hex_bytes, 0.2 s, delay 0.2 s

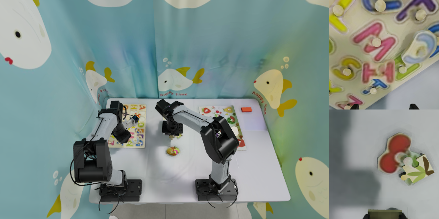R 38 866 373, 0 100 -2, 100 -1 -5, 27. L -224 861 349, 0 100 -1, 71 -1 -71, 50. Camera 930, 0 85 52, 100 0 0

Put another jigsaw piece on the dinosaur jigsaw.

7FF7FD7FB800800800DF98008008008008008007B6
